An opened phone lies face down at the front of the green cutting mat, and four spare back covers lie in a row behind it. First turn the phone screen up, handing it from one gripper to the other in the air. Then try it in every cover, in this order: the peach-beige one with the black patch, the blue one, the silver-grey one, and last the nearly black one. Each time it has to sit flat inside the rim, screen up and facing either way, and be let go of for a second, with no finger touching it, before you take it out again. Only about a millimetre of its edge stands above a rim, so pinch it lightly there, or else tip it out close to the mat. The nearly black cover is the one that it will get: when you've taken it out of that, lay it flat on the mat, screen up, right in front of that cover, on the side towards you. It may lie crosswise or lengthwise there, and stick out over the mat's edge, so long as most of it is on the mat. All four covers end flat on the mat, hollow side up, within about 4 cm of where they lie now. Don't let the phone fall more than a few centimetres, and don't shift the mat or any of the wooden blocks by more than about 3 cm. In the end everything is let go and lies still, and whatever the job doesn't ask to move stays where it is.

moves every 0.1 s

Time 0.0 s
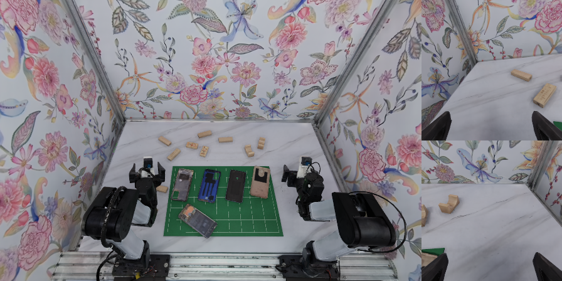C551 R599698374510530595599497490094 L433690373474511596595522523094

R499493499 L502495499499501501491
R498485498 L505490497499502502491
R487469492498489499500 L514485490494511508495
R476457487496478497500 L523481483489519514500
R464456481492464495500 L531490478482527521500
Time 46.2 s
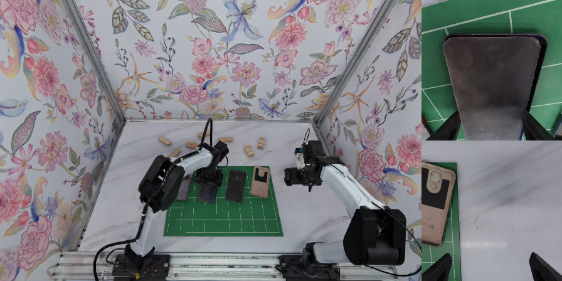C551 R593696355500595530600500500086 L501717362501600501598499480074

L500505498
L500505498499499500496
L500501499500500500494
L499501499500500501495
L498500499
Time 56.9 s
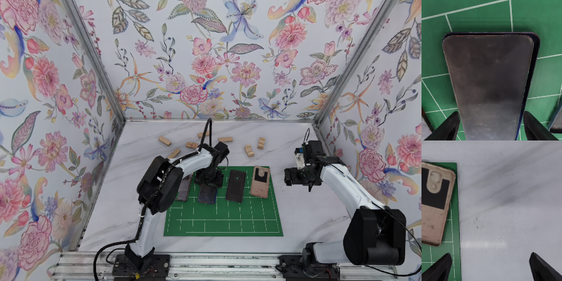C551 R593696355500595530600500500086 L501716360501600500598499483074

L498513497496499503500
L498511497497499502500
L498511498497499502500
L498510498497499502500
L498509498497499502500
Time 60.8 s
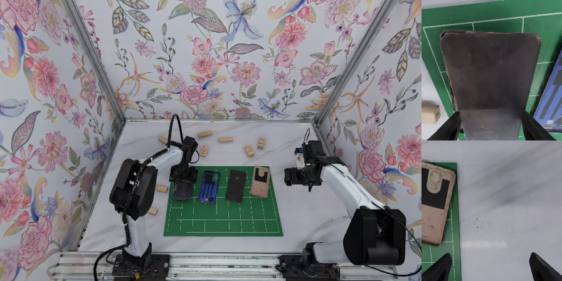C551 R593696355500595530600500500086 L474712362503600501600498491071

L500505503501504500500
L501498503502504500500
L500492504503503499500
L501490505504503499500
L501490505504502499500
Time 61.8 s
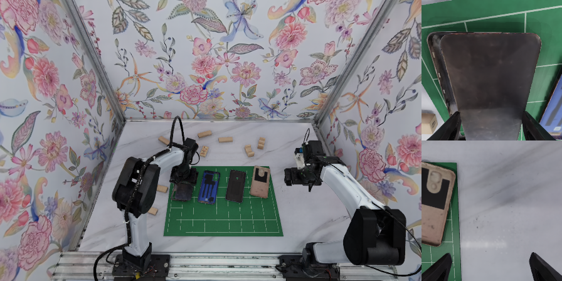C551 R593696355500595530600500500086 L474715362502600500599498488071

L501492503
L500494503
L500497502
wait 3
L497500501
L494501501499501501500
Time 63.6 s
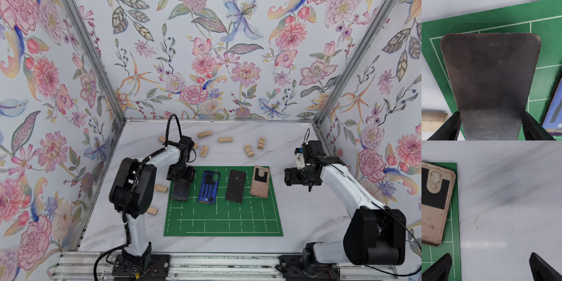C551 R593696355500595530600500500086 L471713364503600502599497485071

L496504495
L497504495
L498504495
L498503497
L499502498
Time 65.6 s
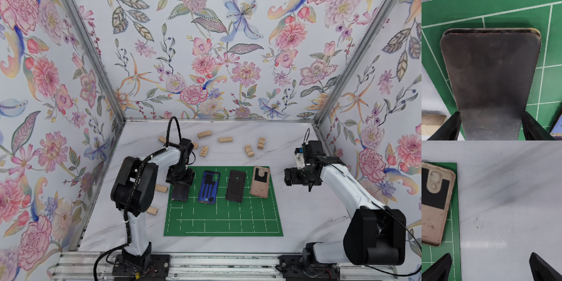C551 R593696355500595530600500500086 L470716362501600498599499486071

hold
L501499502
L501499501
L501499501
L501499502
L501499502
L501499501
L501499501
L501498502
L501498502
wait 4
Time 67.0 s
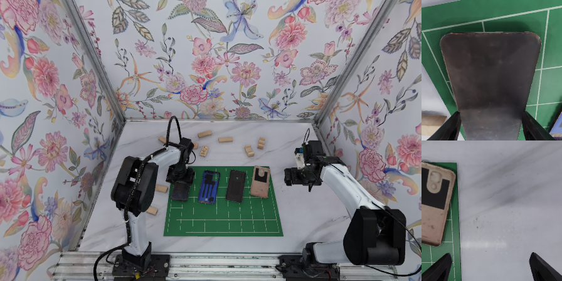C551 R593696355500595530600500500086 L470716363501600499599499486071

L500500499500500500514
hold
L500501499500500500496
L500501499500500500494
L500501499500500500494
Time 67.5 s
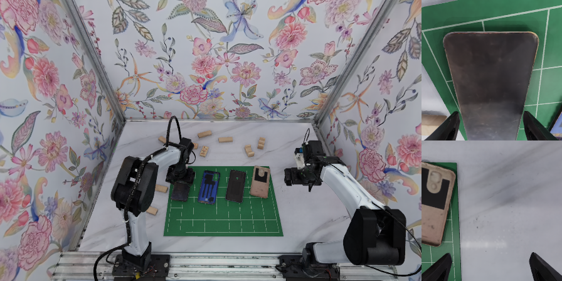C551 R593696355500595530600500500086 L470716362501600499599499486075

hold
hold
hold
hold
hold
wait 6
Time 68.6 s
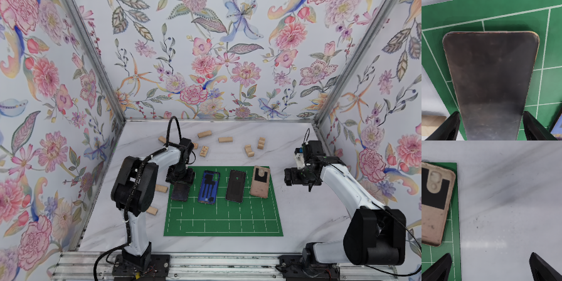C551 R593696355500595530600500500086 L470716362501600499599499486073

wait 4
L500502500
L500505500499500500500
L500508500498500501500
L500508500
L500508500
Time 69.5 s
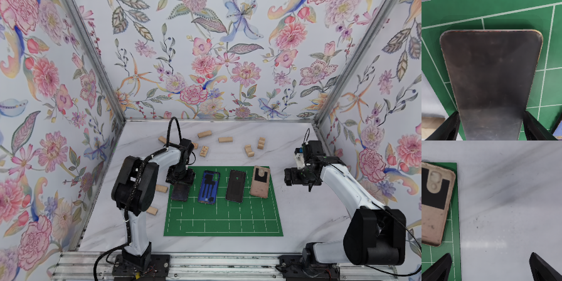C551 R593696355500595530600500500086 L470717362501600498599499486073

L500506500
L500506500
L500506501
L499506501
L500505501
L500505500
L500505500
L500505501499500500495
L500505501499500500495
L500505500499500500494
L501505500499500500494
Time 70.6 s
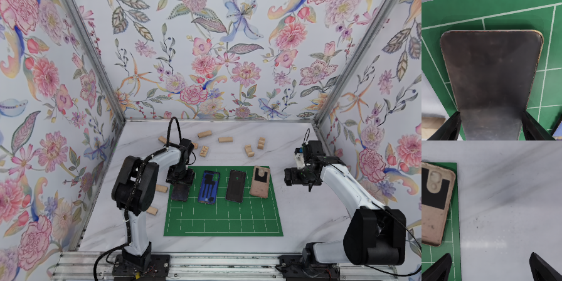C551 R593696355500595530600500500086 L470717362501600498599499486071

L501505500499500500495
L500505500499500500495
L500505500499500500507
L500505500
L501505500
L501505500
L500505500
L500505500
L500505500
L501505500
L502493504503500499500
L503480508507500497500
L504471510510500496500
L505463511512500495500
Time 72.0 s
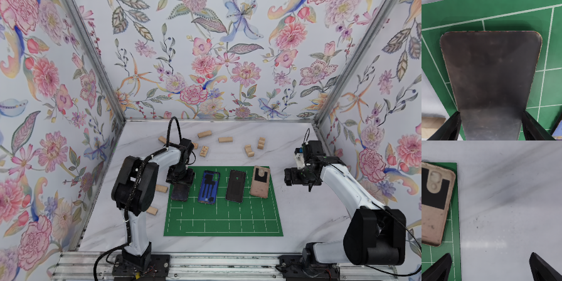C551 R593696355500595530600500500086 L470717362501600498599499486071

L505458512514500495500
L504457511514500495500
L508466510510500496500
L512474510507500497500
L525478514505501497500
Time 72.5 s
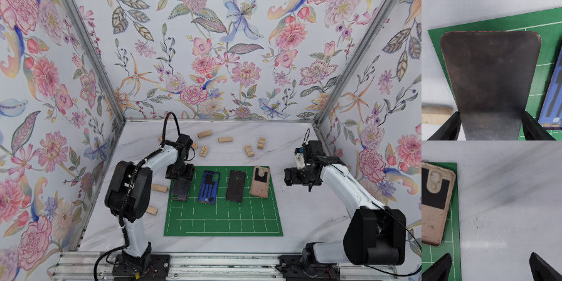C551 R593696355500595530600500500086 L471709365504600507599497486071

L538477518505501497500
L559480520503502497500
L571483517501502497500
L579484510499501497500
L579484503499500497500
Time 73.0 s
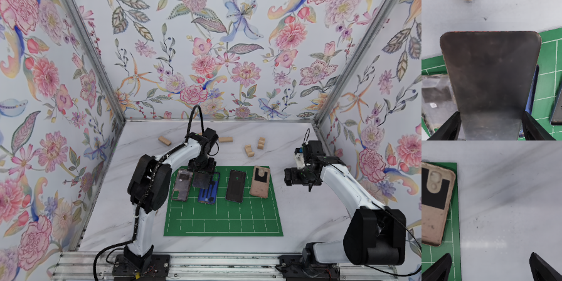C551 R593696355500595530600500500086 L497705372507599509598495479071

L578485493498499497500
L577486485498499498500
L569488478498498498500
L562489475498498498500
L540502477496497501500
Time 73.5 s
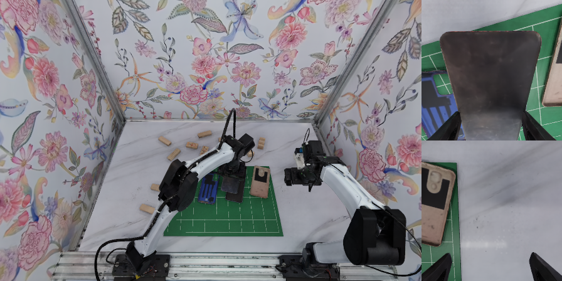C551 R593696355500595530600500500086 L529706365508599507596494474071

L525513483494496503500
L508518489494496504500
L499516495494496504500
L498502498497497501500
L501491500
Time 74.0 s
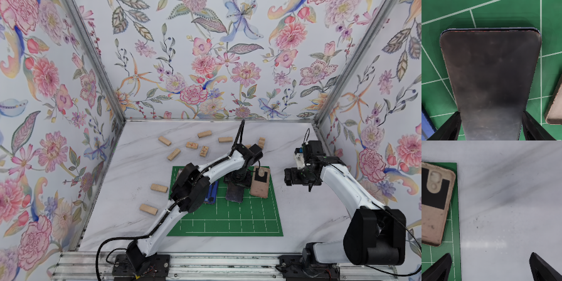C551 R593696355500595530600500500086 L532716360500600500597500476071

L503484502501499497500
L503484502501499497500
L503484502501499497500
L503484502501499497500
L502486502501499497500
L501489501
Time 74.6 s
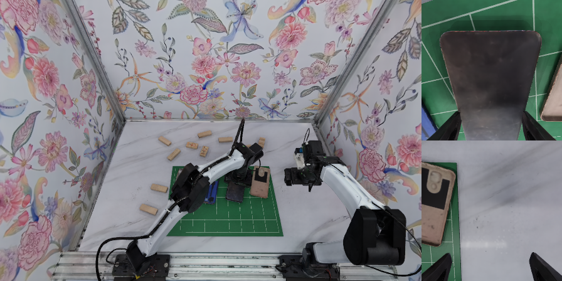C551 R593696355500595530600500500086 L532715360502600500597499477071

L500490500
L500491501
L500491502
L500491502
L501492502
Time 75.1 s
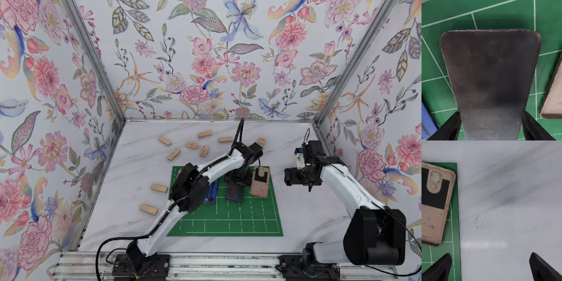C551 R593696355500595530600500500086 L532714360502600500597498477071

L501494501
L501497500
hold
hold
hold
hold
L500502499
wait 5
L498504500
L497506500499499501500
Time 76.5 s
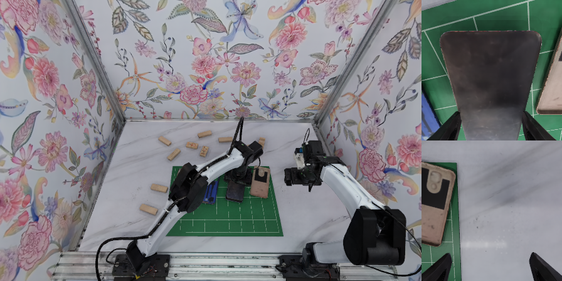C551 R593696355500595530600500500086 L532712361503600501597497478071

L497505500
L498503500
L498503500
L498503500
L498503501
L499502501
L499502501
L499502501
L499502501
L499502501
L499502500
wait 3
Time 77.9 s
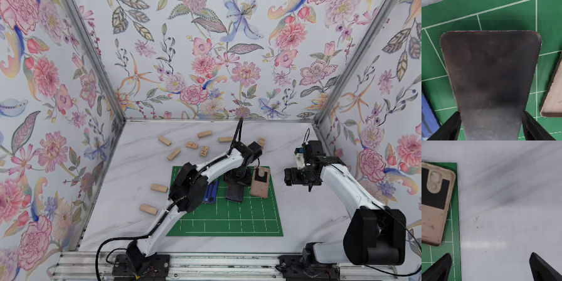C551 R593696355500595530600500500086 L532713361503600500598497478071

hold
L502501499
L502501498500501500500
L502501498
L502501498
L502501498
L502501498
L502501498
L501501498
hold
L501501499
L501501498499502500500
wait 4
L500504500500501501500
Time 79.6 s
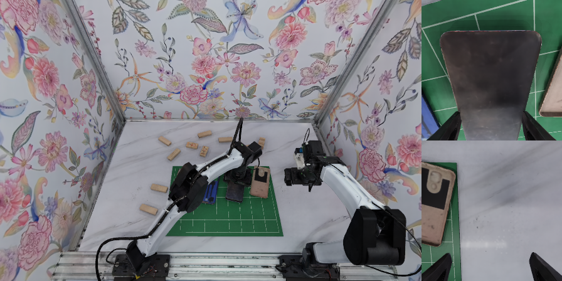C551 R593696355500595530600500500086 L532713361503600500597497478071

L499507499499501502500
L499509499
L499510499
L499509499
L499509499
L499509499
L499509499
L499509499
L499509499
L499508499
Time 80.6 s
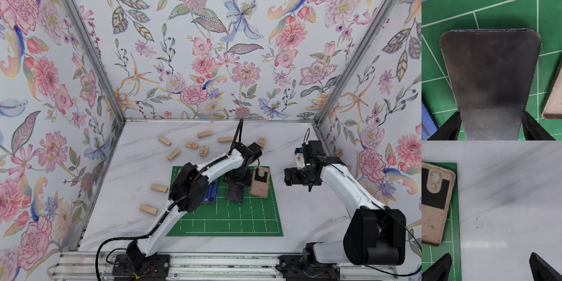C551 R593696355500595530600500500086 L532715360502600499597498477071

L499505500
hold
hold
hold
L500500500501500501514
